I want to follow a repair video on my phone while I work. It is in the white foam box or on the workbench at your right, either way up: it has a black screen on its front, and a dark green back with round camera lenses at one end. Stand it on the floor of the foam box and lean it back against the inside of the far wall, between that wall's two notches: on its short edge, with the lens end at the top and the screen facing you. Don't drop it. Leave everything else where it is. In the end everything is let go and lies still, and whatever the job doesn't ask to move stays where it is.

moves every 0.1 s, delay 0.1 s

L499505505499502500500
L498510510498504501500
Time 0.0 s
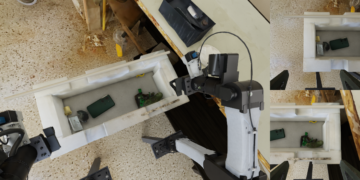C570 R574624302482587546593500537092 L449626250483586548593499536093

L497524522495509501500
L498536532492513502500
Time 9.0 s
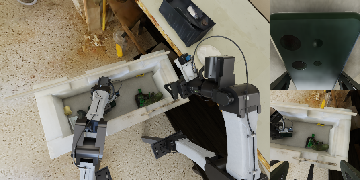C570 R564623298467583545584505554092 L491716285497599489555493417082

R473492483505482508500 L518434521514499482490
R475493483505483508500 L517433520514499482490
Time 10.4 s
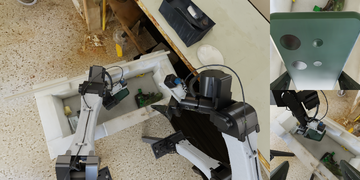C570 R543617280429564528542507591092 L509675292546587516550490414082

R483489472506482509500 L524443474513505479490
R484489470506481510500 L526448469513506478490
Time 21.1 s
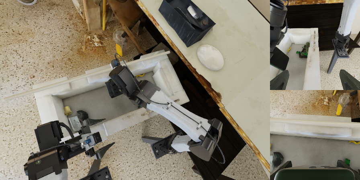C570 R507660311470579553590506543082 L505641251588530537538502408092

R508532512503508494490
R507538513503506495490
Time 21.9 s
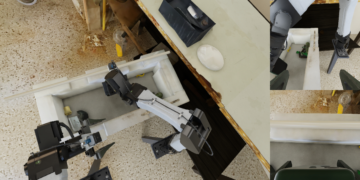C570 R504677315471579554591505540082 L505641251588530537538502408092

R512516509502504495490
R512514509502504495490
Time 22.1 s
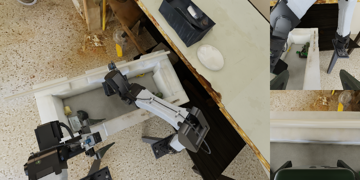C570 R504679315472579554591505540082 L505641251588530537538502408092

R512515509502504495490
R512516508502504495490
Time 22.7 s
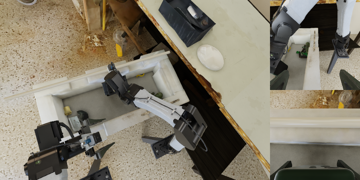C570 R504683316472579554592506540082 L505641251588530537538502408092

R512509507502503494490
R511508507502503495490
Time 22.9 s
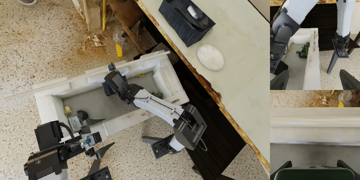C570 R504684317472580554592505540082 L505641251588530537538502408092

R511505507503503495490
R511505507503503495490
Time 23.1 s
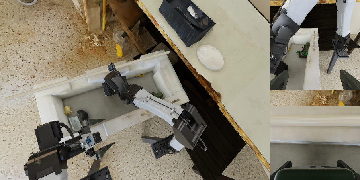C570 R504684317472579554592505540082 L505641251588530537538502408092

R511505506503503495490
R511505506502503495490
R511505506502503495490
R509504505502503496490
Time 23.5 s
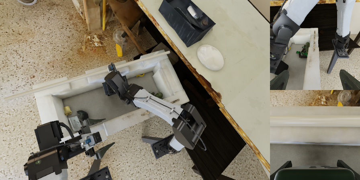C570 R505684318474579555592503538082 L505641251588530537538502408092

R506502502501502498490
R503501500
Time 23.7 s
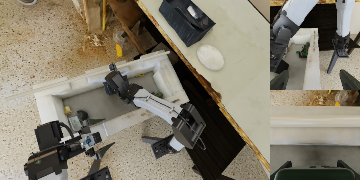C570 R507685318477579556593501537082 L505641251588530537538502408092

hold
hold
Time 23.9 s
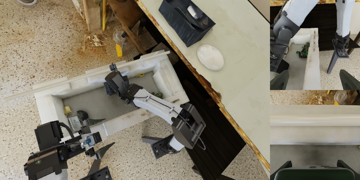C570 R507685318477579556593500537082 L505641251588530537538502408092

hold
R499500501
R498502503
R497505506
R495508509499500500490
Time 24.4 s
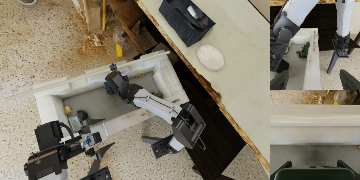C570 R507686319478580556593500537082 L505641251588530537538502408092

R494505508
R492502509
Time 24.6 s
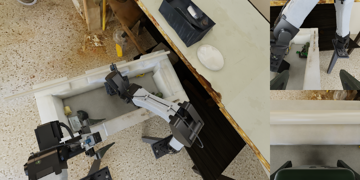C570 R508690319480581555593498536082 L505641251588530537538502408092

R489496510501499503490
R488497510500499503490
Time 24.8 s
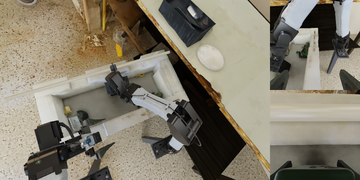C570 R508690320480581555593498536082 L505641251588530537538502408092

R488497509
R489499508
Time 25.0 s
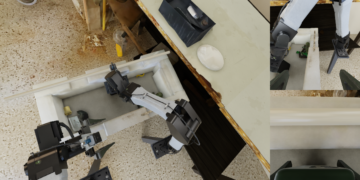C570 R507690321480581555593499536082 L505641251588530537538502408092

R490502507498498502490
R490502506498498501490
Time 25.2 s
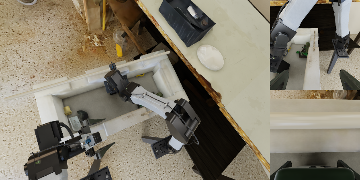C570 R507691322480581555593499536082 L505641251588530537538502408092

R491502505497498501490
R492503503497498501490
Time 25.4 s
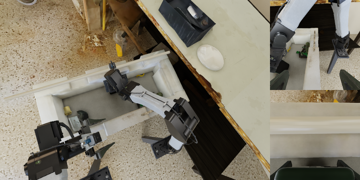C570 R507691323480581555593499536082 L505641251588530537538502408092

R493503503497499501490
R493502502497499501490
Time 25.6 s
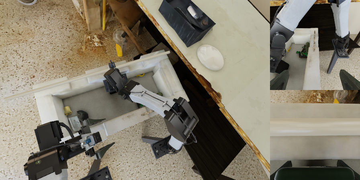C570 R506691323480582554593499536082 L505641251588530537538502408092

R493502502497499501490
R493502501
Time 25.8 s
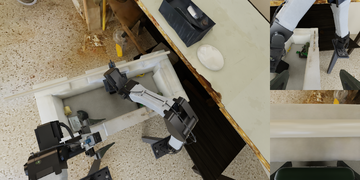C570 R506691323481582554593499536082 L505641251588530537538502408092

R494502501
R495502500
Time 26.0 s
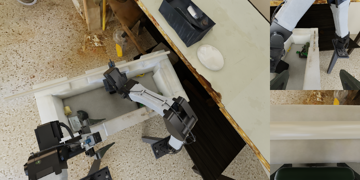C570 R506691324481582553593499536082 L505641251588530537538502408092

R495502499
R496501498
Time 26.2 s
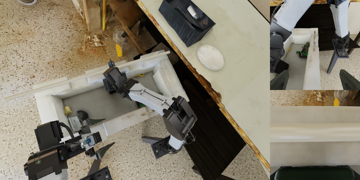C570 R506691324480582553593499536082 L505641251588530537538502408092

R496501498
R497501498
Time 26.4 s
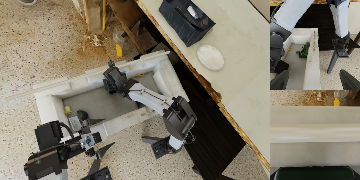C570 R506691324480583553593499536082 L505641251588530537538502408092

R497501499
R497501499
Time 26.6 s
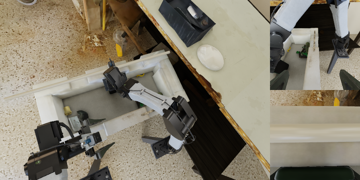C570 R506691324481583553593499536082 L505641251588530537538502408092

R497501499
R497501498
R497501499
R497501499
R497501498
R497501499
R498501499
R498501499
R498501499500499501514
R498501499500499501511
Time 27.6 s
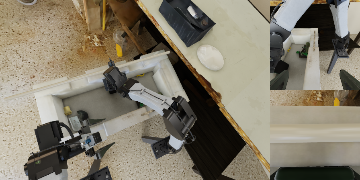C570 R506691324480583553593499536084 L505641251588530537538502408092

R498501498500499501508
R501497499
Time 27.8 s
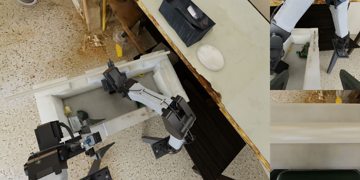C570 R505693323479583551593501537092 L505641251588530537538502408092

R502495501
R502495501
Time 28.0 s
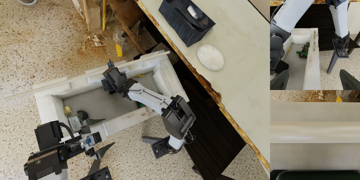C570 R505693323479583551593501537092 L505641251588530537538502408092

R502494499
R503493497
R505489493
R507484488
R510475481
R511467476
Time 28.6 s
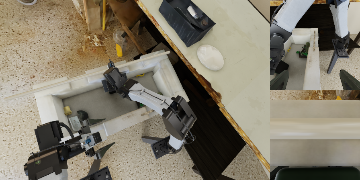C570 R506691321479583551593501538092 L505641251588530537538502408092

R514458470
R517454467
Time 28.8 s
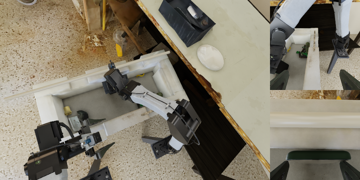C570 R507686317478583550592501539092 L505641251588530537538502408092

R519451466502503500500
R520451467503503500500
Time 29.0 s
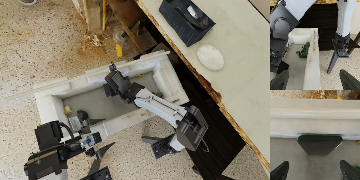C570 R508678311477584550592502540092 L505641251588530537538502408092

R519459472503504499500
R519467477503504499500
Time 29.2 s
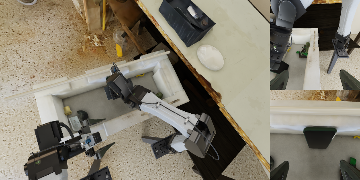C570 R510670306476583550592502540092 L505641251588530537538502408092

R516480486502504499500
R513486493502504499500
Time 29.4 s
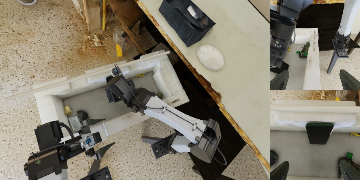C570 R511667303476583550592502540092 L505641251588530537538502408092

R511492496502504498500
R510494498502503498500
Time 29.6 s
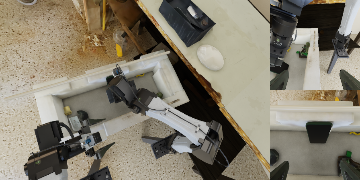C570 R512667302477584550592502539092 L505641251588530537538502408092

R508493499503503499500
R509493499503503499500
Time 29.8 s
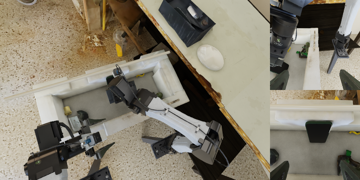C570 R512667302477584550592502539092 L505641251588530537538502408092

R509493499503503499500
R508494499502502499500
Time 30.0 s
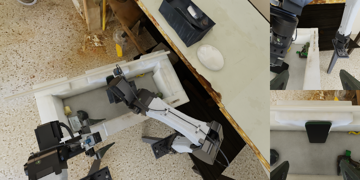C570 R512665302477583551593502538092 L505641251588530537538502408092

R506498498
R504502498
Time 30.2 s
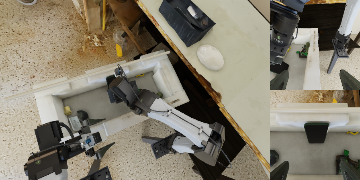C570 R513664302478582553593501537092 L505641251588530537538502408092

R502503499
hold
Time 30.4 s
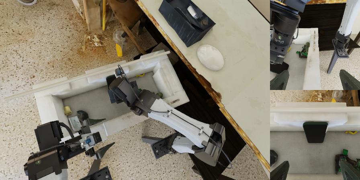C570 R514665302479582552593500537092 L505641251588530537538502408092

hold
hold
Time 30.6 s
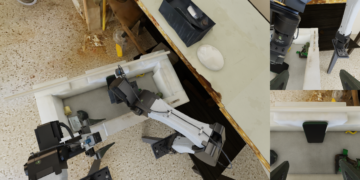C570 R514665302479582553593500537092 L505641251588530537538502408092

hold
hold
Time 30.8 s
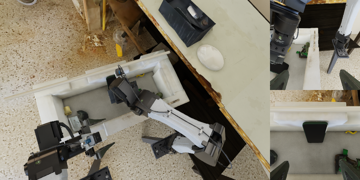C570 R514665302479582552593500537092 L505641251588530537538502408092

hold
hold
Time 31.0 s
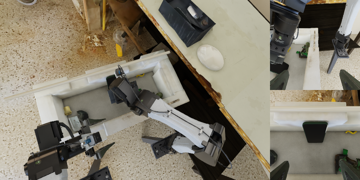C570 R514665302479582552593500537092 L505641251588530537538502408092

hold
hold
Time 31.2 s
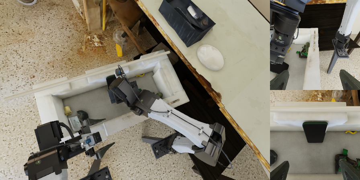C570 R514665302479582552593500537092 L505641251588530537538502408092

hold
hold
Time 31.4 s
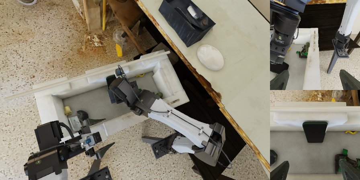C570 R514665302479582552593500537092 L505641251588530537538502408092

hold
hold
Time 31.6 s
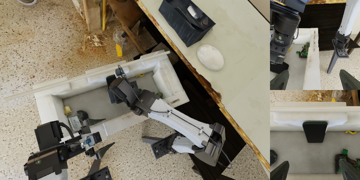C570 R514665302479582552593500537092 L505641251588530537538502408092

done
